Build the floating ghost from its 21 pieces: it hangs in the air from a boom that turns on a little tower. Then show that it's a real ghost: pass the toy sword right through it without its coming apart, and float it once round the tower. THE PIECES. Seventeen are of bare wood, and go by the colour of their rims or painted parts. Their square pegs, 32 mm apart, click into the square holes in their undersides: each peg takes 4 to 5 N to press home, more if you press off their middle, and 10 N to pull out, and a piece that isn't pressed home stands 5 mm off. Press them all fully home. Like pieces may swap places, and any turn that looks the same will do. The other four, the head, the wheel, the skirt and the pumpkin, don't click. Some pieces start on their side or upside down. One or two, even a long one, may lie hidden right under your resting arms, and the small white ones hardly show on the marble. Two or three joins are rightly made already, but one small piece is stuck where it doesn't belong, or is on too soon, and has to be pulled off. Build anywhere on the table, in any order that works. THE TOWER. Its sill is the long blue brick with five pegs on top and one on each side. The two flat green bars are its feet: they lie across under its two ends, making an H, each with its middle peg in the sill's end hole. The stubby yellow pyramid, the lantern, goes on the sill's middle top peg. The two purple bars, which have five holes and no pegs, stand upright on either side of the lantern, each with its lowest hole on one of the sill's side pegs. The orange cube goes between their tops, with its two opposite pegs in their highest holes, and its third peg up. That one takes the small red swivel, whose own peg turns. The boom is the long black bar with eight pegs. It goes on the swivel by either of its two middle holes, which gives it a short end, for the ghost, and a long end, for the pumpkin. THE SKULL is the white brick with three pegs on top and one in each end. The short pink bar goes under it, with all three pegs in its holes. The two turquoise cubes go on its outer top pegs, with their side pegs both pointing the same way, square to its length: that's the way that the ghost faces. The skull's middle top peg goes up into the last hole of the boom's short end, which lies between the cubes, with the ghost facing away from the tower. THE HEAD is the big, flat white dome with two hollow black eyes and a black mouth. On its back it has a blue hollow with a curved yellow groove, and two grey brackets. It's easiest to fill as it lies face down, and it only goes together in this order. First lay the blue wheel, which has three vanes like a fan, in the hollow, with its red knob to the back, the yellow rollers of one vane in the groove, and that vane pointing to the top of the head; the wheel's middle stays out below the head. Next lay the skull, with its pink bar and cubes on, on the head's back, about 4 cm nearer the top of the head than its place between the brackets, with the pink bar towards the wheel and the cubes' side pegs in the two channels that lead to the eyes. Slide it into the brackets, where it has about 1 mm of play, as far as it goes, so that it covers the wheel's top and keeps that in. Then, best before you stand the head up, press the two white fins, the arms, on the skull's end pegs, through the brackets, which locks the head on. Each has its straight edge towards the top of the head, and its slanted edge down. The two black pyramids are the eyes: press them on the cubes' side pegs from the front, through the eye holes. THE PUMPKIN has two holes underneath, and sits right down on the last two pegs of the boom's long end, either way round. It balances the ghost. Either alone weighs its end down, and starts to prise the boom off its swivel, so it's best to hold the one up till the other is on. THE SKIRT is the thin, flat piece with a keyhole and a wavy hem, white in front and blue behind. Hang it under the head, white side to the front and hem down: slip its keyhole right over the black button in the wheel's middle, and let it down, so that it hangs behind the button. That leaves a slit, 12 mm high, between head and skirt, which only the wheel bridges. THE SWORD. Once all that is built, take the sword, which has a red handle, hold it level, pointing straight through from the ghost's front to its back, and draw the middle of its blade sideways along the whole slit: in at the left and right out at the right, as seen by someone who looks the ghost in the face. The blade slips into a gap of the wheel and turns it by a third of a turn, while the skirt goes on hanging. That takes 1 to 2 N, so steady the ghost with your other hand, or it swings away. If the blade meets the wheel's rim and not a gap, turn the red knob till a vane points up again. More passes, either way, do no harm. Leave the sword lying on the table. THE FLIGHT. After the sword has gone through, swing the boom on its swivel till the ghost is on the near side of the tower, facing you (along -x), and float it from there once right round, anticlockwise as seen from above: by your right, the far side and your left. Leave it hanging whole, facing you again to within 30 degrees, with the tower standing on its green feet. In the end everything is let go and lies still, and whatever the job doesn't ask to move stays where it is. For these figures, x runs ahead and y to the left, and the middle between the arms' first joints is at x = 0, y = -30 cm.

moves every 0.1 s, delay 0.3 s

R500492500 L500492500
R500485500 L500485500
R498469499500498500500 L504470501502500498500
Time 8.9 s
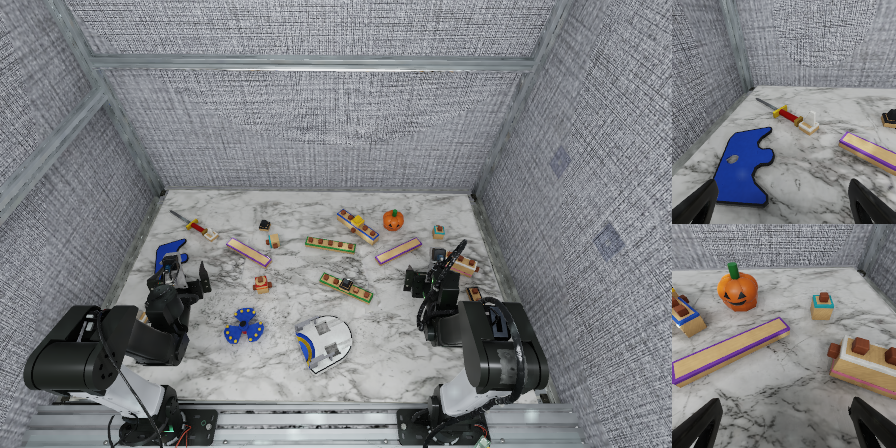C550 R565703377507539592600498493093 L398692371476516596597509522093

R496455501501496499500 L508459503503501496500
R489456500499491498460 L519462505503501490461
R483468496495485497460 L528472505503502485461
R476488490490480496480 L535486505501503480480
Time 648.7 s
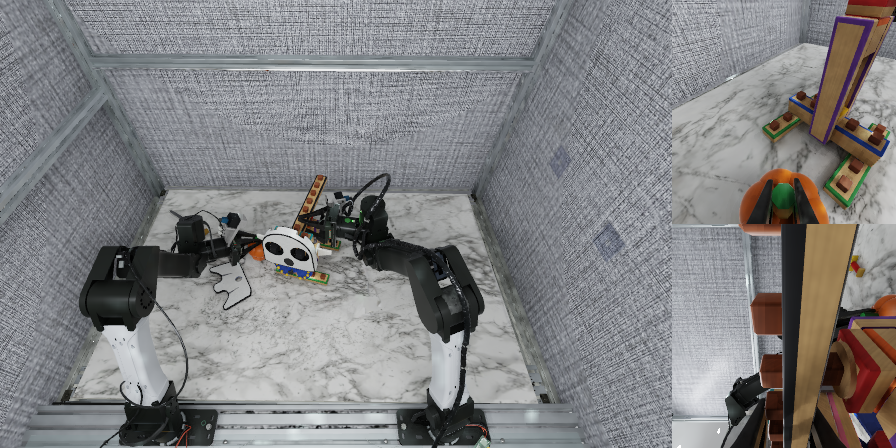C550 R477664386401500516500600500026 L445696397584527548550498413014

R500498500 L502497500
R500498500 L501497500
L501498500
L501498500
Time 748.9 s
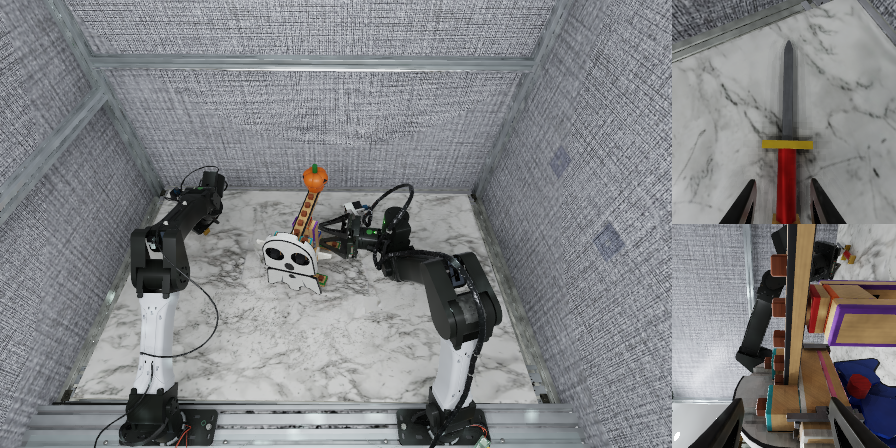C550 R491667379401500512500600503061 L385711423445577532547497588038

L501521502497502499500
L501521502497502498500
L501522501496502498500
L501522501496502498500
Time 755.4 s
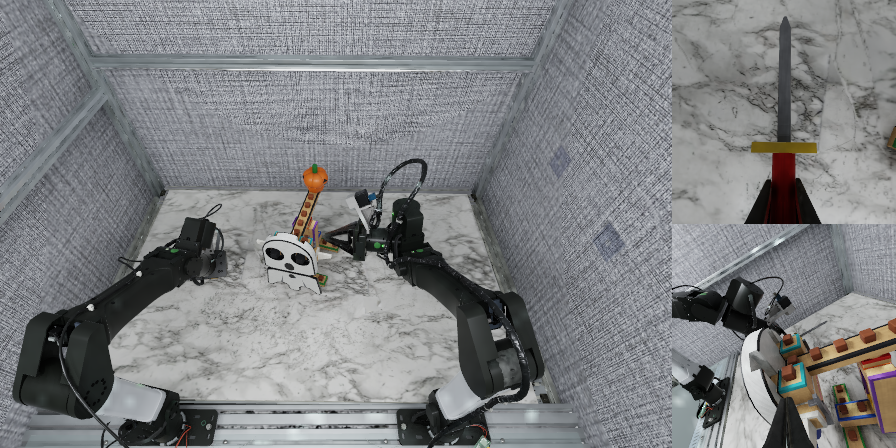C550 R495656368402511516520542589000 L419693371494584554599500512016

R502524491516498494500 L522487476505517499490
R501525492515498495500 L519489479505515499490
R501525492515498495500 L517491479504514499490
R500517495511498497500 L513493486504510499490
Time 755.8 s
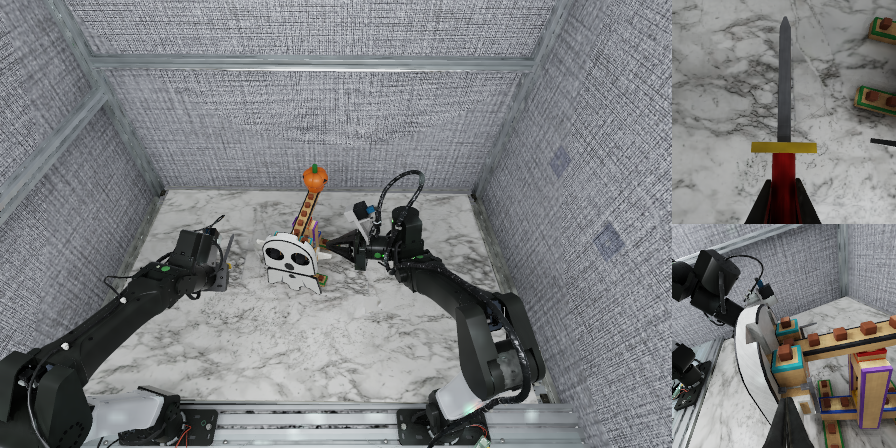C550 R495662366402514517520525595000 L426689362504583556600499494016

R500515496509498497500 L510494492504507499490
R500516497507499498500 L508497496503505499490
R500520496505499498500 L507497496503504499490
R500521496504499498500 L507495497504504498490
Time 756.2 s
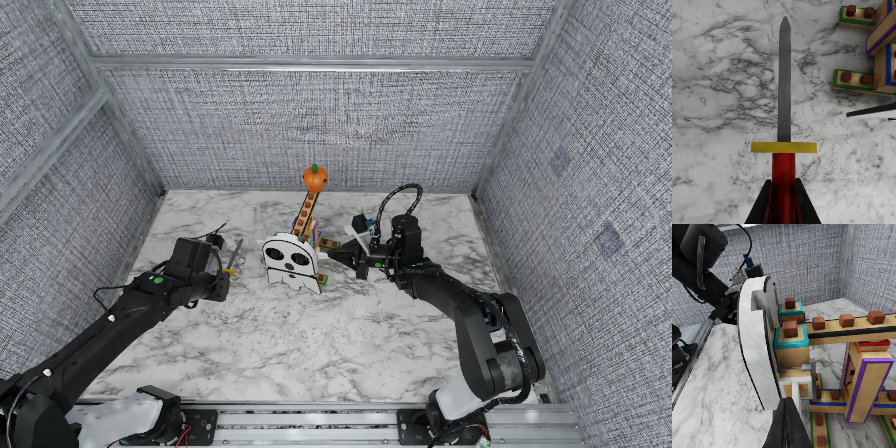C550 R496667364403516517519511598000 L429687356510582557598500483016

R499520497504499498500 L507495497505504498490
R499518498502499498500 L506494498505503498490
R499520498501499498500 L506495499504502498490
R499520498500499498500 L506495501504502498490
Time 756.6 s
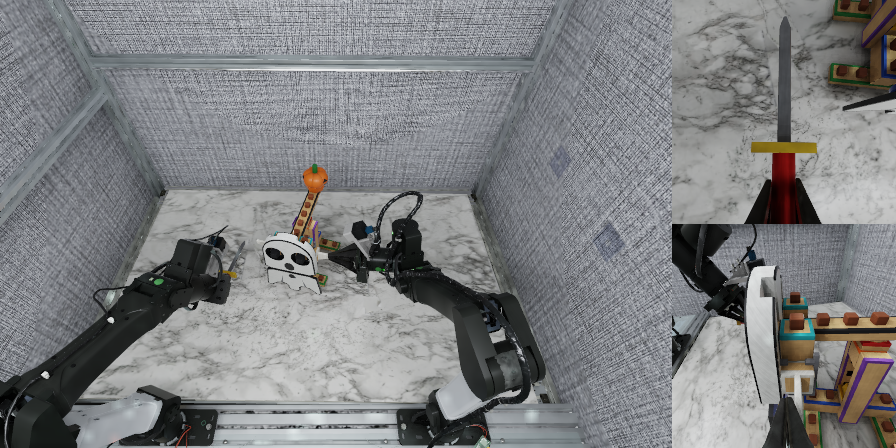C550 R497669363403516518518503598000 L430687355511582556598501480016

R499519498 L505495501504502498490
R499517499 L505495502504502498490
R500515499497500499500 L505495502504502498490
R499514498497500499500 L505495502504501498490
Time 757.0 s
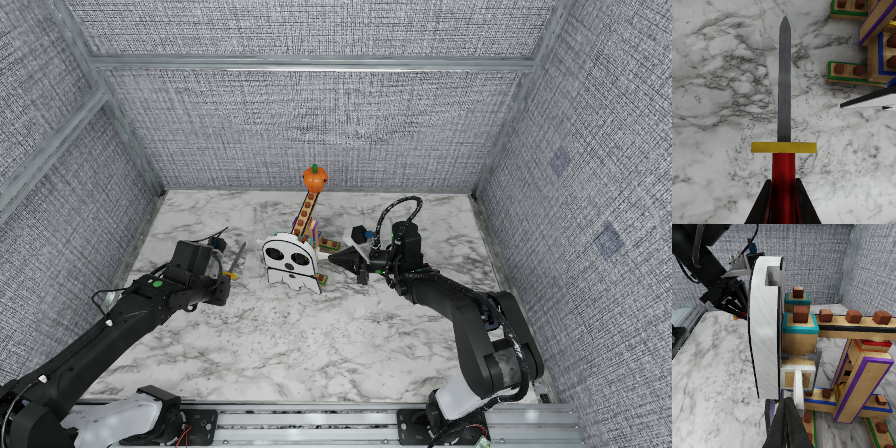C550 R497671363403516518518497598000 L430687354512582556598501479016

R499514498496500499500 L505495502505501498490
R499514498496500499500 L505495502505501498490
R500513499496500499500 L505495502505501498490
R499513498496500499500 L505494502505501498490
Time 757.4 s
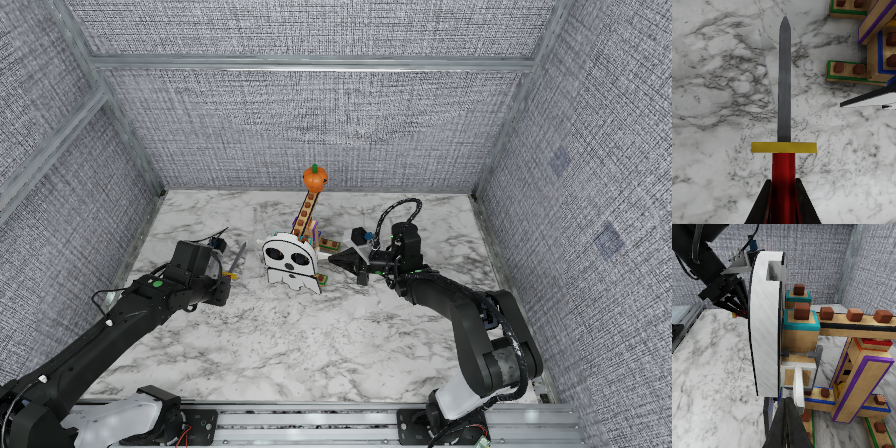C550 R497672363403516518518496598000 L430687354512582555598501478016

R499513498495499499500 L505494502505501498490
R499513498495499499500 L504494503504501498490
R499513498495500499500 L503495504504500498490
R499513498495499499500 L503495504504500498490
R499513498495499499500 L503495504504500498490
